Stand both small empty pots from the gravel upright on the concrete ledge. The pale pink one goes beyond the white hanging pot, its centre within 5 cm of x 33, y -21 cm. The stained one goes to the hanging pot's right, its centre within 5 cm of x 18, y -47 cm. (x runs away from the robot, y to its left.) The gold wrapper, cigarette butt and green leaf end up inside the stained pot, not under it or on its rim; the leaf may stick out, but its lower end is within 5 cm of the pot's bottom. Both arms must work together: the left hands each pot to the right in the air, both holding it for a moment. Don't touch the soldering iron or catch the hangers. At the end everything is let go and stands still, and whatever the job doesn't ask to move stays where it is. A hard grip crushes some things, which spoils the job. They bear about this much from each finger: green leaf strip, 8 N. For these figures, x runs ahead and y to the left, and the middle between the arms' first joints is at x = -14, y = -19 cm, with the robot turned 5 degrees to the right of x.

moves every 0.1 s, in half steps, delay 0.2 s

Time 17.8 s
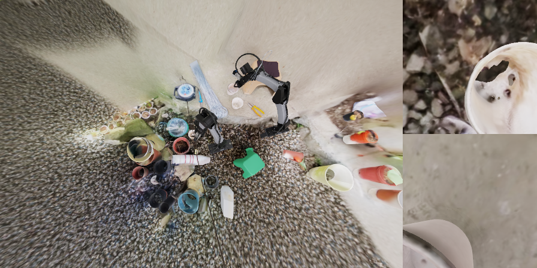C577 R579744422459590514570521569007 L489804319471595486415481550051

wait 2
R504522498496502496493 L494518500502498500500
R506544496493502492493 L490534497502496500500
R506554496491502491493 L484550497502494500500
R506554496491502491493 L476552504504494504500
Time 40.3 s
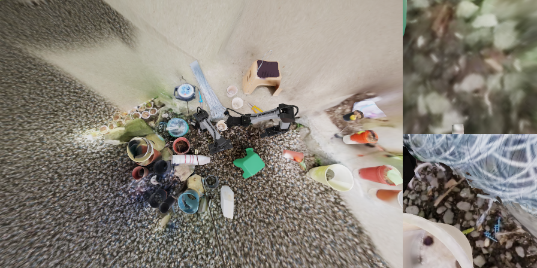C577 R556760338456585530574516565006 L470832360434564539546493589024

L500510494500500498494
L502510496500500498494
L504510496498500498494
L506510496498502496495
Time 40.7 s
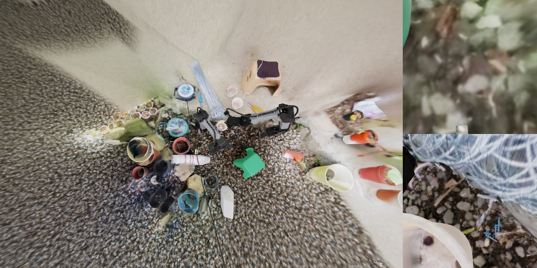C577 R556760338456585530574516565006 L470832359433563538545493589014

L506510498498502496495
L506510498498502496495
L508508499498502496495
L508508499498502496495
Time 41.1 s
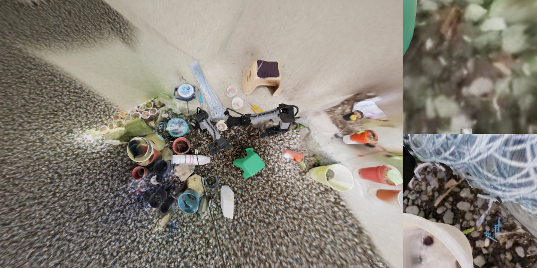C577 R556760338456585530574516565006 L469832359432563538544493590006

L508508499498502496495
L508508499498502496495
L508508499498502496507
L512478493498504496500
L519448487498506494500
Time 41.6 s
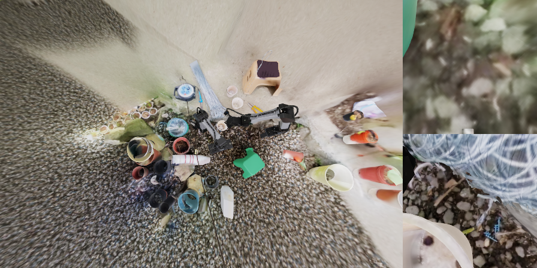C577 R556760338456585530574516565006 L469832359432563538544493590006

L538416472497516484500
L540384466499524480500
L544354471500534476500
L547338479498544474500
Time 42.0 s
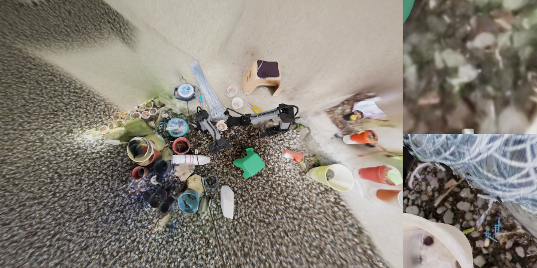C577 R556760338456585530574516565006 L481829349447577536549493587006

L559344482494552474500
L570362472490554471500
L577386459488550469500
L582402447484542465500
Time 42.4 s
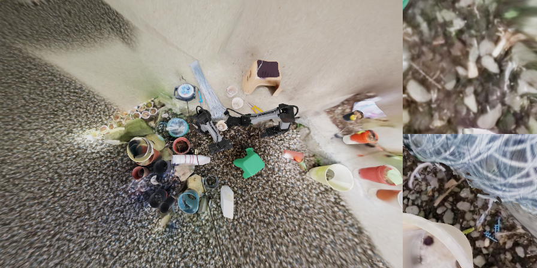C577 R556760338456585530574516565006 L491806342471586541563485576006

L580406445486532465500
L580404443488522463500
L576398445488508463500
L574394447484496461500
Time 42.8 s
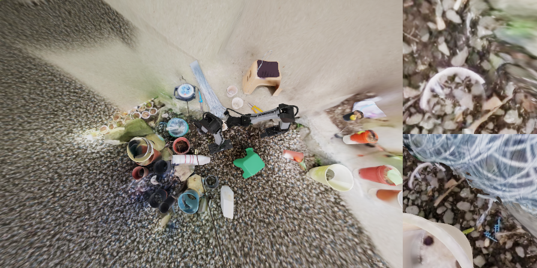C577 R556760338456585530574516565006 L503789335495592539570475567006

L571384454480484461500
L565372462478470461500
L572360466473452458500
L584354467465440456500
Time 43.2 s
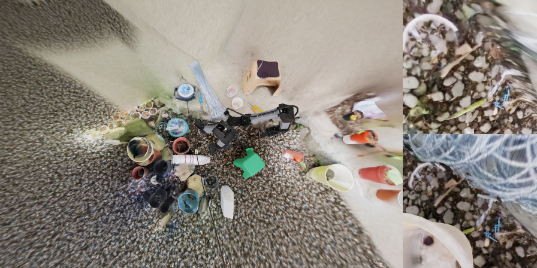C577 R556760338456585530574516565006 L514769329513594532557466575006

L590368472461434457500
L588384471458428461500
L584412473458428469500
L577430479459430475500
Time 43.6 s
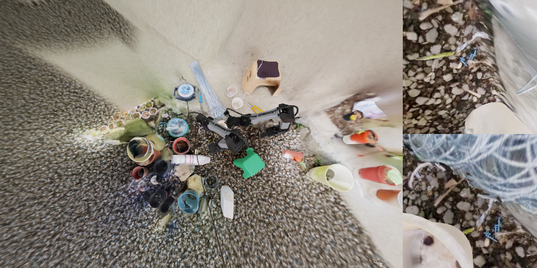C577 R556760338456585530574516565006 L528749327527594521527472592006

L567456488467436484500
L556474496473442490500
L542494503480452495500
L531506510488460499500
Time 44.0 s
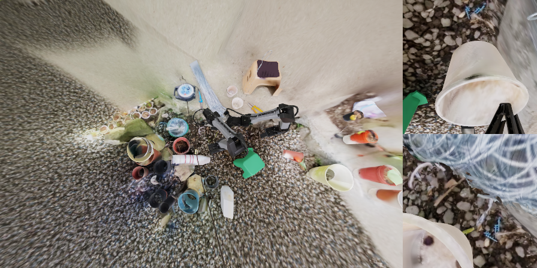C577 R556760338456585530574516565006 L541744325535593508499492600006

L513508511496472504500
L499504512503482508500
L489498515509488511500
L487498513511494511500
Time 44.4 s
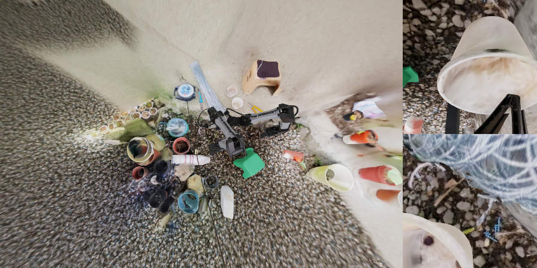C577 R556760338456585530574516565006 L545745325538593505486500599006

L487498511511498511500
L487498511511500511500
L489496511509500511500
L490498507507502508500
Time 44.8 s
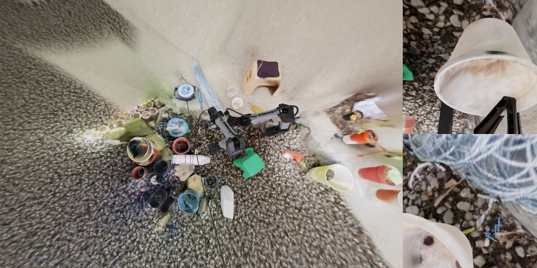C577 R556760338456585530574516565006 L544745326537593508483499599006

L492500503504502506500
L494502500
hold
hold
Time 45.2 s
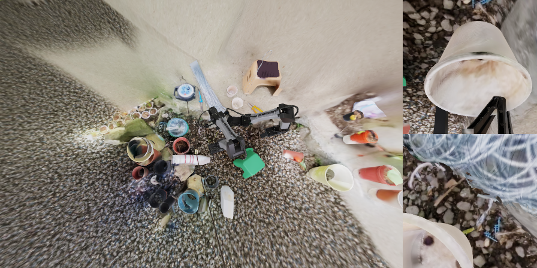C577 R556760338456585530574516565006 L543745327533594510484495599006

hold
hold
L512528507500494498500
L519556511500488496500
L529582518500482496500
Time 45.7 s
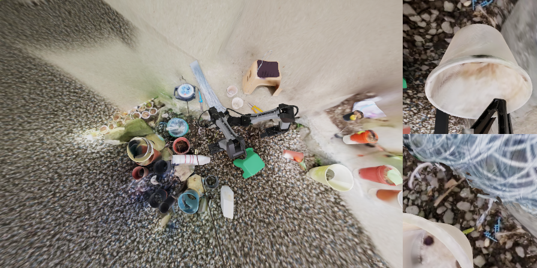C577 R556760338456585530574516565006 L543746327533594510484495599006

L528588532504476494500
L525580542508474495500
L521570547510474495500
L515546545512478495500
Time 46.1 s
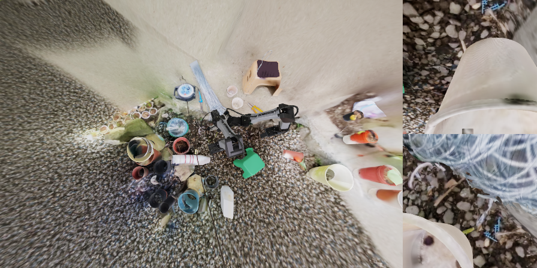C577 R556760338456585530574516565006 L549762326533594509477499597006

L511532541510482495500
L506516530508486497514
L507508520504492496514
L505502510502494496510
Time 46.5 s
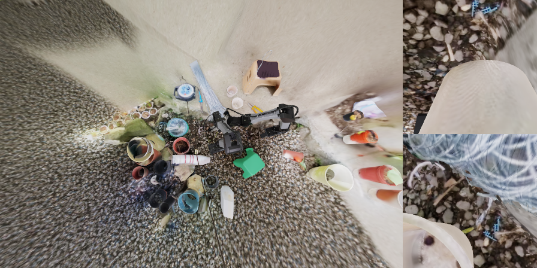C577 R556760337456585530574515565006 L550767330533593516470495595010

L506504502498496496500
L506504500496496496500
L506504500
L500490498
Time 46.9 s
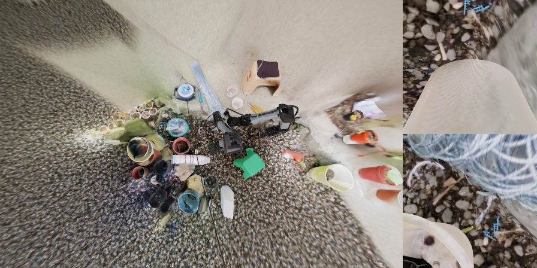C577 R556760337457585530574515565006 L550767331533593517469494595020

R498498502 L494474496
R498496502 L486452495
L482434493
L475410488
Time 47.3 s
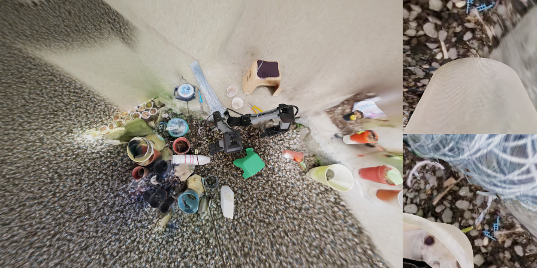C577 R556760337456585530574515565006 L550765331534593516467496594020

L471396478
L464404464490500501500
L461420451482496505500
L460464439469486512500
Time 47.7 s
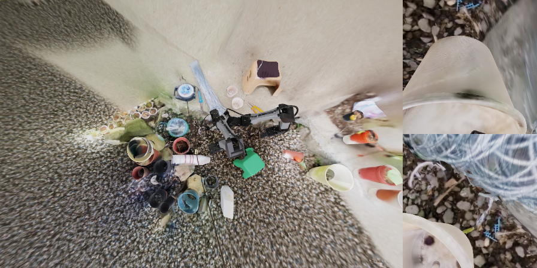C577 R556760337456585530574516565006 L542750331531593520463492593020

L454494435463478520500
L448530435460470530500
L438550438460464538500
L430590431461464548505
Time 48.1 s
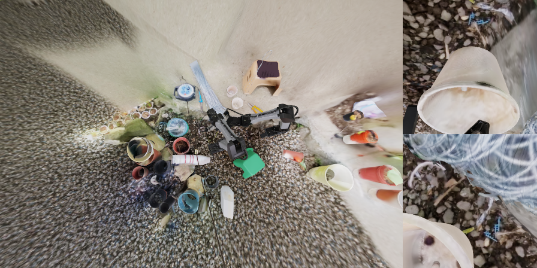C577 R556760337456585530574516565006 L537748325524597510456501590020

L420616433464468556505
L411630442474478558511
L400630462484486559509
L393620479493492554513
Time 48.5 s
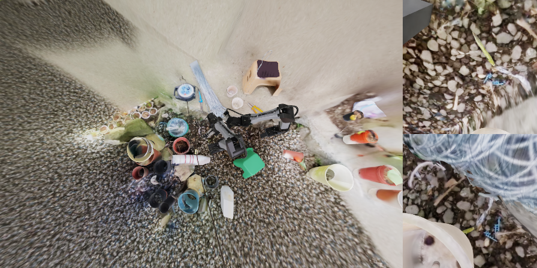C577 R556760337456585530574516565006 L530767311505599489442512581028

L388612493499496548508
L384600497497504548512
L382594495493512548508
L382586489481514551512
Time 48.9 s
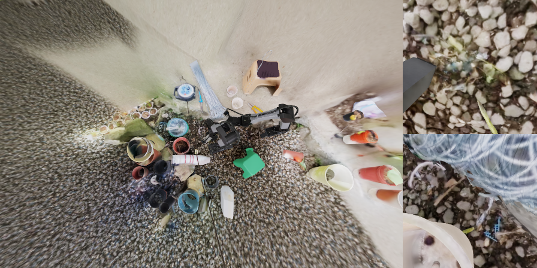C577 R556760337456585530574516565006 L520788301490597477436512576044

L383582483473514554508
L383578479464504564512
L383574475461494572508
L392568467463482574500
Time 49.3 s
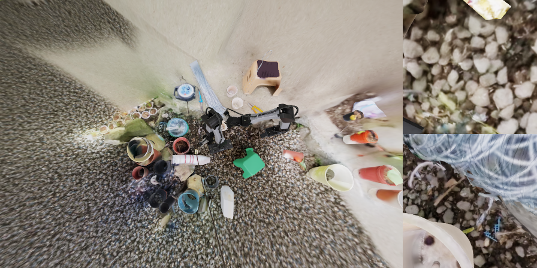C577 R556760337456585530574516565006 L509804294474589461437515576059

L403558456465472574500
L423540449472468560500
L439528446477468549500
L462504460482480531500
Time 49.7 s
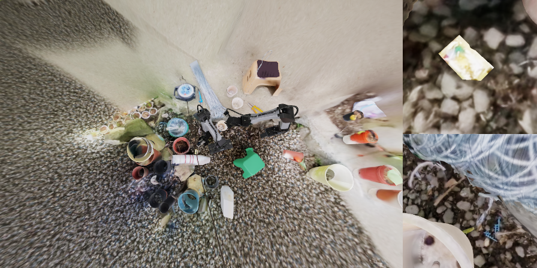C577 R556760337456585530574516565006 L494820289455569443424504565063

L478492473485490519500
L491484481487498511500
L495486486488500507500
L497490486488500505500
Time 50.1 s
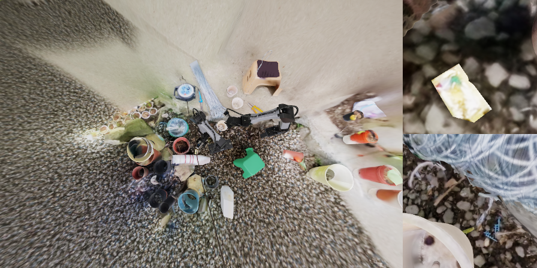C577 R556760337456585530574516565006 L490821286454563438419498559063

L499490486488500503500
L501492486488502501500
L505494486490502497500
L505496490494502498500
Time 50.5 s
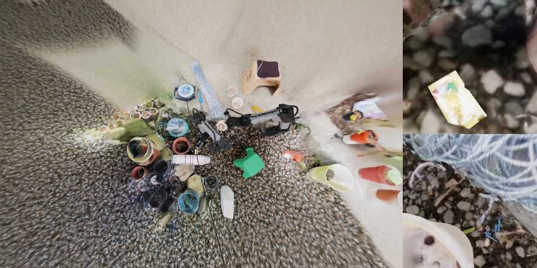C577 R556760337456585530574516565006 L489820285452560436419498559063

L502498496
hold
hold
hold
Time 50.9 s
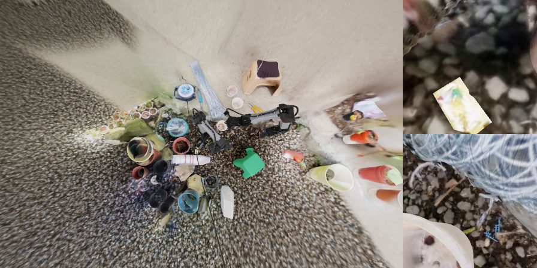C577 R556760337456585530574516565006 L489820285452559435419499559063

hold
L491528481500484498500
L478556465500466498500
L471570454502460500500
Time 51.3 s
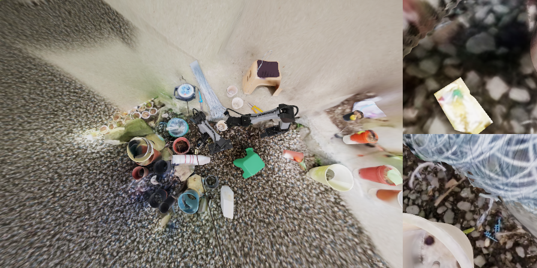C577 R556760337456585530574516565006 L489820284452559435419500559063

L475564454502462500500
L486542467500476498500
L489530481500484498500
L491520487502490500500
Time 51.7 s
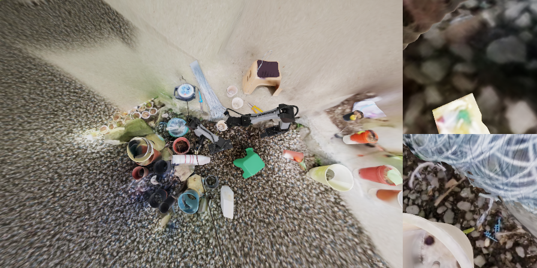C577 R556760337456585530574516565006 L485831276468559426408500540063

L491522489502490500500
L494522494504492498464
L498522500506494496464
L506522504510496497481
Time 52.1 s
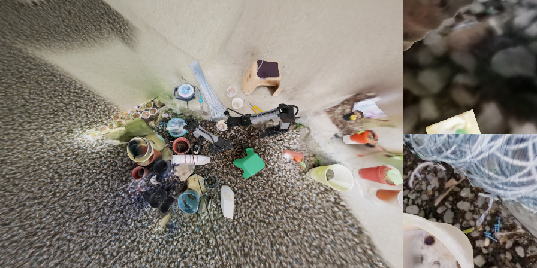C577 R556760337456585530574516565006 L483832273469555422407500537040

L506522506512496495495
L507524508514496495495
L507526508514496495495
L515498523514504495505
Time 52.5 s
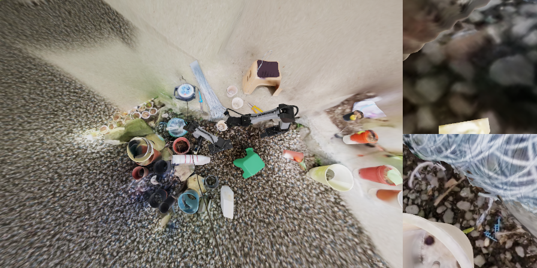C577 R556760337456585530574516565006 L483831273469554422407500537032

L522472535514512495500
L539428557521520489500
L531392584528524494500
L532376598543514493500
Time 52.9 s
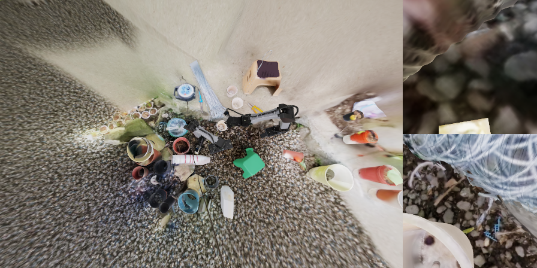C577 R556760337456585530574516565006 L490824275467557425411507545029

L546378599551502485514
L567384584552490473500
L584388573550486465494
L596388570547488455486
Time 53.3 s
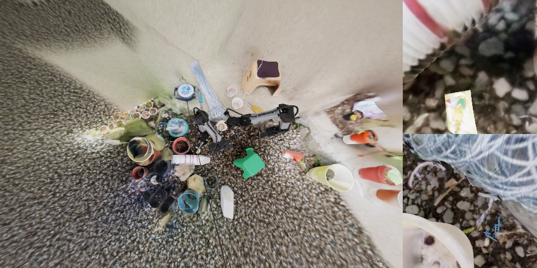C577 R556760337456585530574516565006 L495801291464574443415499553038

L604384565543494449492
L610376561536504440500
L614370559532514438500
L617366557526528434500
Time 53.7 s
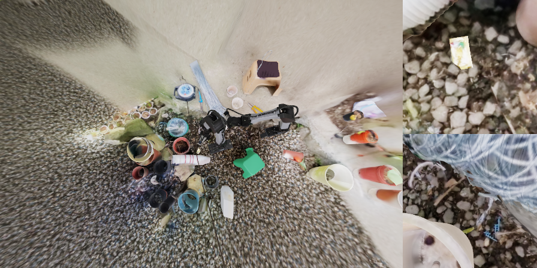C577 R556760337456585530574516565006 L504784302474589462416499554028

L617360557526540432500
L617360557526554432500
L617360557530566434500
L611382553532568440500
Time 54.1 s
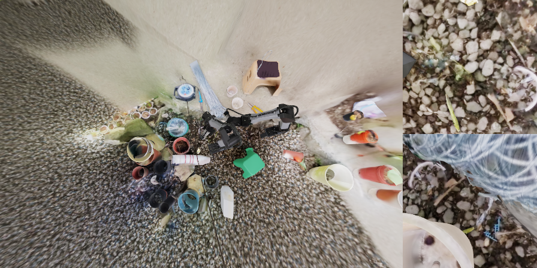C577 R556760337456585530574516565006 L518760316495598483432509573028

L603402549533566448500
L597432544533558454500
L591450548535552460500
L581474547534538468500
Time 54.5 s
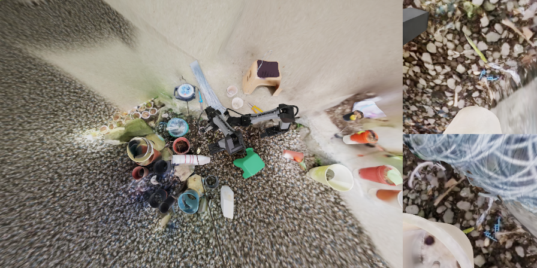C577 R556760337456585530574516565006 L532748322514599493462512592028

L573490549532526476500
L551492543527514484500
L532492534523506487500
L516486531519498491500
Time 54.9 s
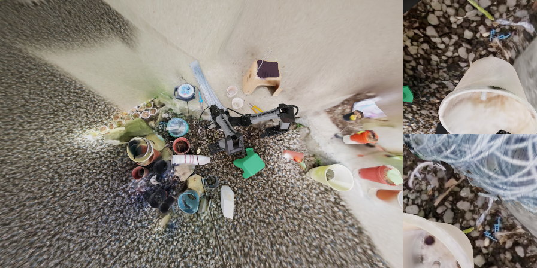C577 R556760337456585530574516565006 L541747325523597497477508597028

L512486527516498493500
L510486525516498493500
L511486523516498493500
L509488521514498495500
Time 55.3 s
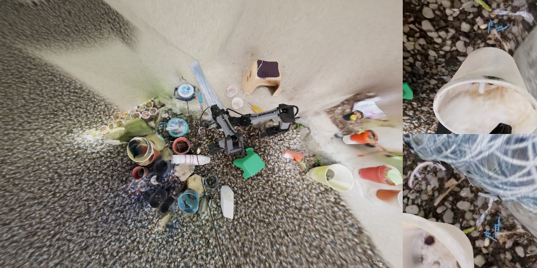C577 R556760337456585530574516565006 L542747326524597499478506597028

L505490514508498497500
L503496508
L502498504
hold
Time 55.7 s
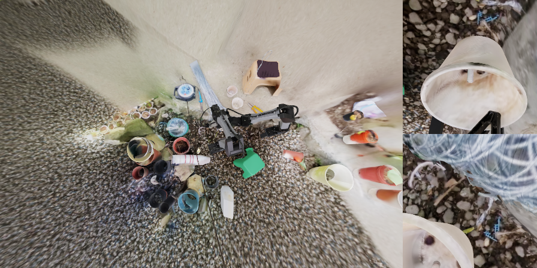C577 R556760337456585530574516565006 L543746329526596505477502597028

hold
hold
L477506489494488508500
L455514477487474513500
